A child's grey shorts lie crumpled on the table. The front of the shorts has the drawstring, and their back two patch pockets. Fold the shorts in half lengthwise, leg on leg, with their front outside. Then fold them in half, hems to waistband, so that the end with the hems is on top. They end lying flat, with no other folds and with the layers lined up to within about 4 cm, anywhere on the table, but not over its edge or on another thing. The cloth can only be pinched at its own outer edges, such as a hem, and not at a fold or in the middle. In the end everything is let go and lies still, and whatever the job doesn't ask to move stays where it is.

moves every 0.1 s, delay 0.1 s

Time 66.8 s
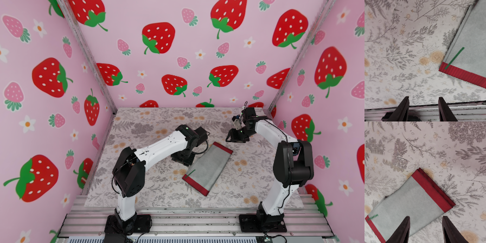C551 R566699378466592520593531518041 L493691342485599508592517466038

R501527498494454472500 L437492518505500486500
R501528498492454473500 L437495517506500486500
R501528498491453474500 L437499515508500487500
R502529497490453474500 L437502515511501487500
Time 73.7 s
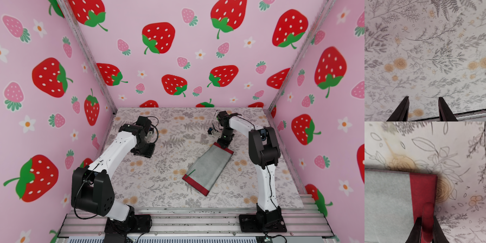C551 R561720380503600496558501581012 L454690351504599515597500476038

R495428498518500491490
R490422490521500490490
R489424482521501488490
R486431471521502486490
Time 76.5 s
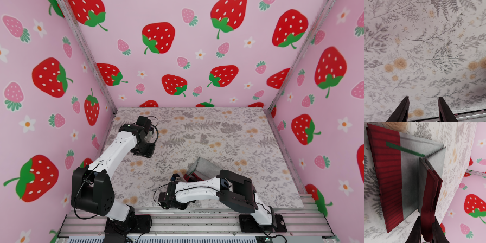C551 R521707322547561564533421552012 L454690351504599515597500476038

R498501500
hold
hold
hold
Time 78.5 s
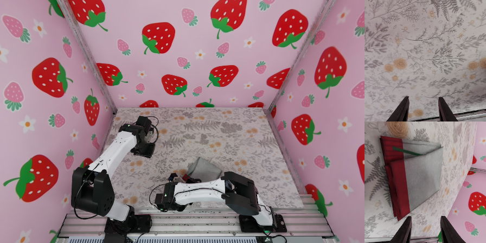C551 R519699319545568558543426552036 L454690351504599515597500476038

R557473527470522518500
R554481521469518521500
R550486517472512528500
R544488518476509534500
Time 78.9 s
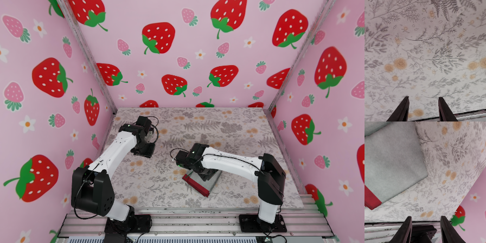C551 R540689331543587524572451549036 L454690351504599515597500476038

R540488521485505541500
R536488524493502545500
R516493517498496534500
R495495512502491522500
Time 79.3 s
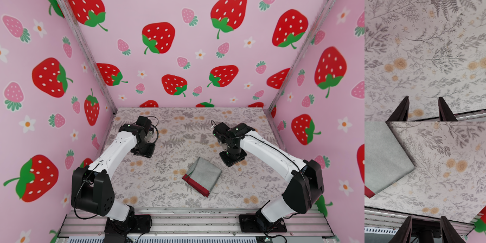C551 R561685337513599504592487537036 L454690351504599515597500476038

R479499507502488513500
R482501506502491509500
R488501506502494506500
R491501506502495505500
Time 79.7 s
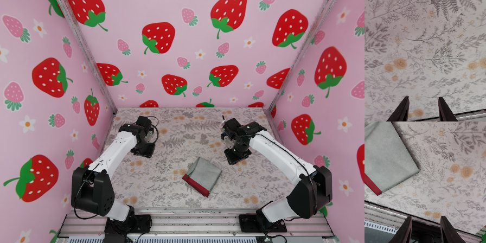C551 R560684338501600504591497541036 L454690351504599515597500476038

R494501505502497503500
R496501503502498502500
R498500502
hold
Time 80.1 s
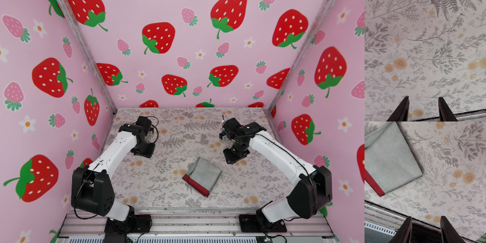C551 R558684340497600505589500545036 L454690351504599515597500476038

hold
hold
hold
hold
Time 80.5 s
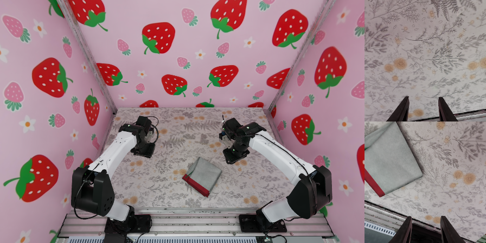C551 R558684340497600506589500545036 L454690351504599515597500476038

hold
hold
hold
hold
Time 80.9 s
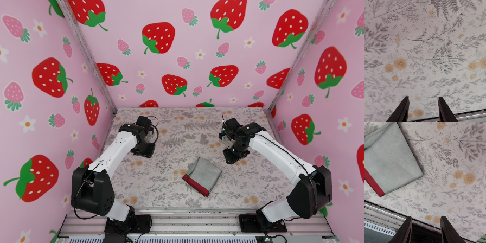C551 R558684340497600506589500545036 L454690351504599515597500476038

hold
hold
hold
hold
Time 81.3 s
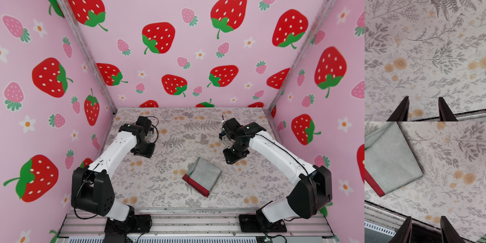C551 R558684340497600506589500545036 L454690351504599515597500476038

hold
hold
hold
hold
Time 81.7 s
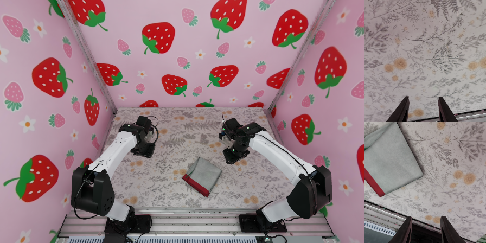C551 R558684340497600506589500545036 L454690351504599515597500476038

done
